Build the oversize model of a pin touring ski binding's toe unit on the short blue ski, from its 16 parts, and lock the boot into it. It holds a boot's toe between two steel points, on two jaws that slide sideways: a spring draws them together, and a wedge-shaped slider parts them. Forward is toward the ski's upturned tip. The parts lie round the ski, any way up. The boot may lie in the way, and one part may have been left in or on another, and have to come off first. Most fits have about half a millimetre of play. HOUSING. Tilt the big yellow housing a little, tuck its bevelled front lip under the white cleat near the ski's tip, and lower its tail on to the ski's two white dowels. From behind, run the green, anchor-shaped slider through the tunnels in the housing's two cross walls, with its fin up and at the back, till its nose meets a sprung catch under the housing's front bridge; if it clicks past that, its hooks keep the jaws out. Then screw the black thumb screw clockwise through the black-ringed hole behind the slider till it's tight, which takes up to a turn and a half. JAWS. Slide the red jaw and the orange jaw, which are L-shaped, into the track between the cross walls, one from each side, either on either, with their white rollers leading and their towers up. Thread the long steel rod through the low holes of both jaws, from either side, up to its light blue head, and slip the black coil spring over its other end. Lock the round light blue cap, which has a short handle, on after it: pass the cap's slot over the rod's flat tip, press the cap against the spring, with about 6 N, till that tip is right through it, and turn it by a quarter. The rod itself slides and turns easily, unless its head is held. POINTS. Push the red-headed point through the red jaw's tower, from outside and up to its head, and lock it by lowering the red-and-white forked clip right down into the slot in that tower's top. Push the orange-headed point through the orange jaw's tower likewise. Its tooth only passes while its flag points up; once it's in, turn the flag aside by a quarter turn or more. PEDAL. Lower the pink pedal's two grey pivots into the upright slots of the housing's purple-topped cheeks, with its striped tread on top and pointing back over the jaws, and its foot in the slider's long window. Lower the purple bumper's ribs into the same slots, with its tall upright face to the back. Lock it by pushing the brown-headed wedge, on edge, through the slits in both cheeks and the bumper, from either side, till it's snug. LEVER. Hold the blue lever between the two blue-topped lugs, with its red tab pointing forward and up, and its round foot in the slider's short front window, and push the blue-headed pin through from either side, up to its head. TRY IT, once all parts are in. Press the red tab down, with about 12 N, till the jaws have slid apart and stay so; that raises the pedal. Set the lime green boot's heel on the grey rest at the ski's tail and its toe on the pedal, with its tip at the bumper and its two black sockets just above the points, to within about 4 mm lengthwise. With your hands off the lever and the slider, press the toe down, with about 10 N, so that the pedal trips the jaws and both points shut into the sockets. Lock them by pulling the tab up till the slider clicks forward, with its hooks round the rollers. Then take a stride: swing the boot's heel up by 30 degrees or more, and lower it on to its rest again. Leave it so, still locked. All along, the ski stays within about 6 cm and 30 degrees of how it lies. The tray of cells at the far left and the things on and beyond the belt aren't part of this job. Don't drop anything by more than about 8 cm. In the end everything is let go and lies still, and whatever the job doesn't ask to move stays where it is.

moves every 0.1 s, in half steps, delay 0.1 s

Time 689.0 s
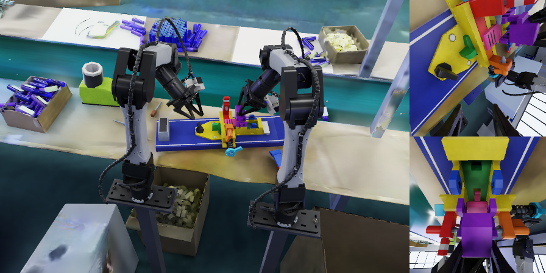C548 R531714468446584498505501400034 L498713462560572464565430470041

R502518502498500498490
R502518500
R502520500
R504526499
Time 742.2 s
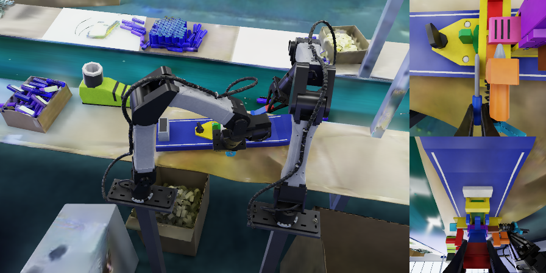C548 R556713470454588497506500400026 L518725442488587548599508509011

L498404502507502493490
L505396505507502493490
L503398504507500495490
L496424503506500497490
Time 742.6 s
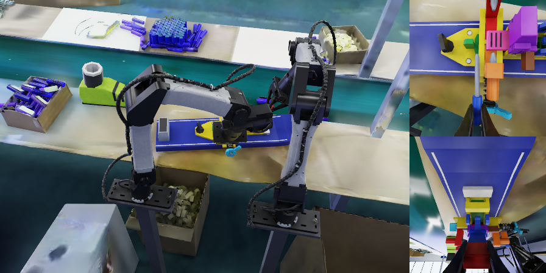C548 R556713470454588497506500400026 L520714443491587549599506509011

L490450502506500499490
L486470500506500499490
L490474502508500497490
L496474503507500495490
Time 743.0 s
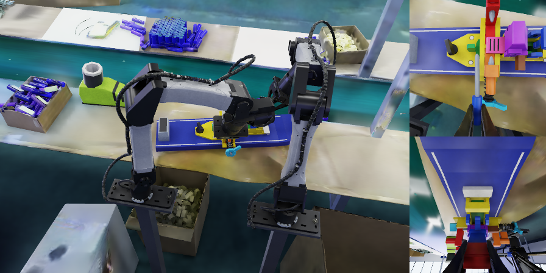C548 R556713470454588497506500400026 L519712443489587548599508509011

L499474504507502493490
L499474504507502493490
L501480504507500495490
L501488506506500499490
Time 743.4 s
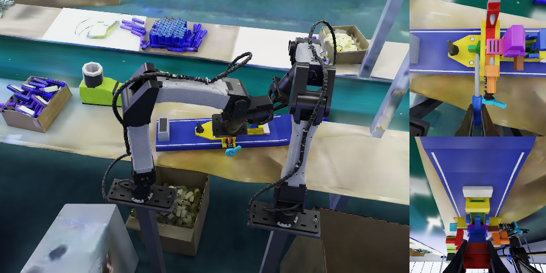C548 R556713470454588497506500400026 L518709443492587549600505509011

L501496506
L503498504
L505500503
L504502501
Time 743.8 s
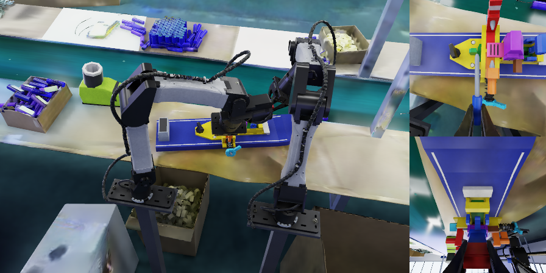C548 R556713470454588497506500400026 L518708443491586551599505509011

L502502500
L502504500
L502504500
L502504500
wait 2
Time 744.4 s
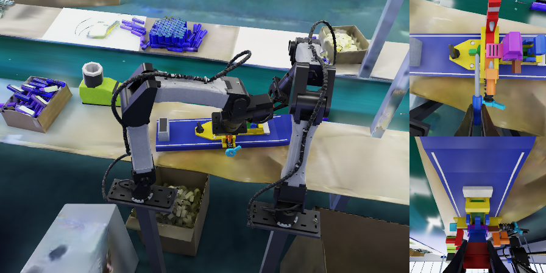C548 R556713470454588497506500400026 L518709443491586551599505509011

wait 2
L526502498502504457490
L550502498503510415490
L571502499502510421490
L604488504501510439490
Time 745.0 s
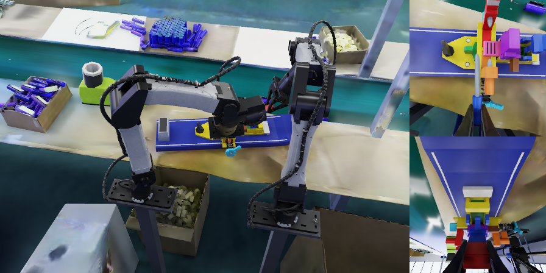C548 R556713470454588497506500400026 L520711442512584552598481507011

L629496511501506464490
L618516506499506480490
L596524504498504484490
L583524502498504484490
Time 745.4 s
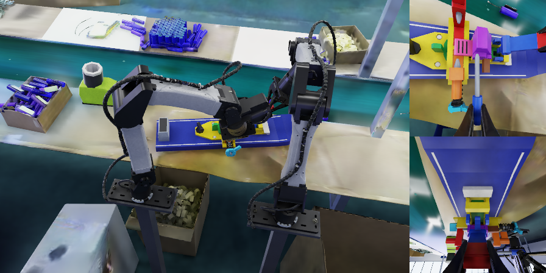C548 R556713470454588497506500400026 L534714445518583553597476506011

L569526500498502486490
L558528497498502486490
L542516496498502486490
L530502495498502486490
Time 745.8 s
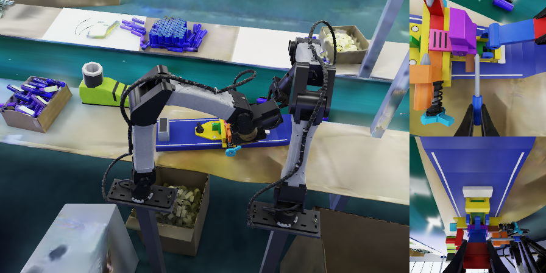C548 R556713470454588497506500400026 L541719445519583553596474505011

L522496497498502488490
L517496495497502490490
L516498496497502492490
L516498496497502492490
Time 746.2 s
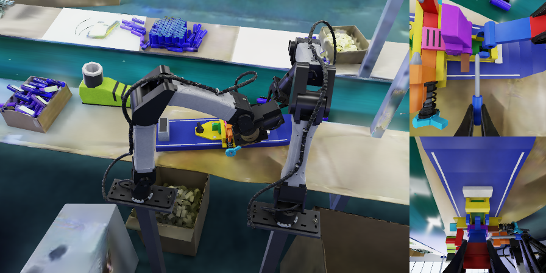C548 R556713470454588497506500400026 L541719445521582553596473505011

L514498496497502492490
L510498497497502494490
L506498497
hold
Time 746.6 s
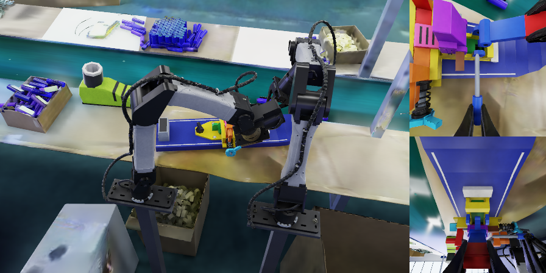C548 R556713470454588497506500400026 L543719445524582552595470505011

hold
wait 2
R500504500502498500490 L504512499
R502508500 L508522499502498500490
R502510500504496499490 L510526498
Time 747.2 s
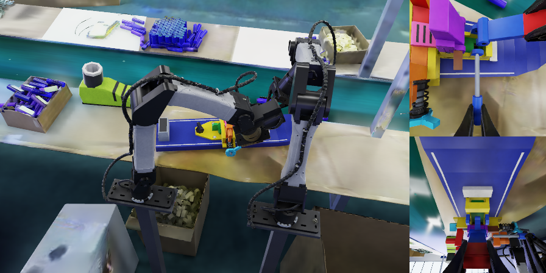C548 R556714470453588497506499400026 L545719444525582551595468505011

R502508502506496499490 L508534497
R503504504506498499490 L502536500
R503500506 L500534502
R503498506 L500530502
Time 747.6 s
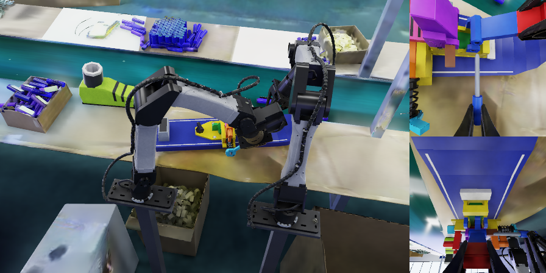C548 R556715470453588496507500400026 L546722444526582551594468505011

R503498506 L500530502502498502490
R503498504 L500530500
R503496504 L498528500
R500496502 L496522501
